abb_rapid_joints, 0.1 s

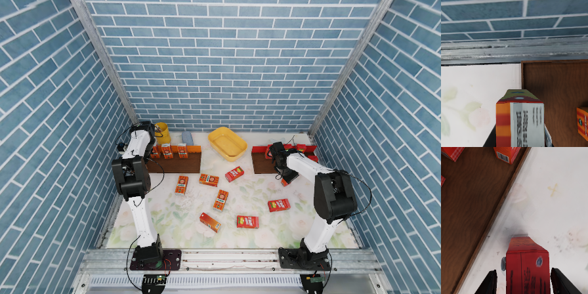R joints 13 105 73 -50 29 71, 367 -308 85, 21 -45 -87, -87 -49 4, 53. L joints 10 128 114 -73 -30 -78, 422 463 119, -4 49 -87, 100 -1 -5, 29. Camera -116 51 890, 64 -1 -77, 0 -100 1
T_ROB_R: MoveAbsJ [13.2,105.3,73.0,-50.2,29.1,70.7], vmax, fine, tool0;
T_ROB_R: g_MoveTo 53.2;
T_ROB_L: MoveAbsJ [10.0,127.5,113.6,-73.4,-29.7,-78.5], vmax, fine, tool0;
T_ROB_L: g_MoveTo 28.5;

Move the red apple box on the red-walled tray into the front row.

T_ROB_R: g_MoveTo 43.7;
T_ROB_L: g_MoveTo 23.9;
